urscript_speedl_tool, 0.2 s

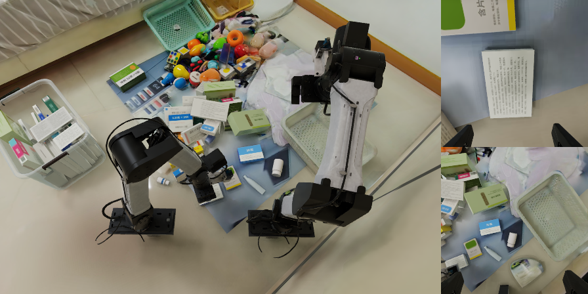R 248 527 439, 3 88 48, 100 -2 -3, 94. L -60 919 302, 8 100 0, 32 -3 -95, 76. Camera 998, 0 88 47, 100 0 0

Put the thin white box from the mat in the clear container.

speedl(in_tool([0.000, 0.000, 0.000, 0.00, 0.00, 0.00]), a=5) # right
rq_move(0) # right
speedl(in_tool([0.002, 0.000, 0.000, -0.01, 0.01, -0.01]), a=5) # left
rq_move(47) # left
